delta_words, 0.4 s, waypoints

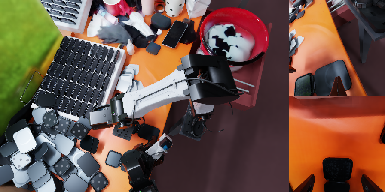R -62 738 111, 0 100 0, 33 0 94, 77. L 35 736 55, 28 58 76, 75 36 -55, 0. Camera 770, 0 96 29, 100 0 0

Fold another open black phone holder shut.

R left 4 down 23 tipleft 1 open 1 L down 9 near 3 ccw 1
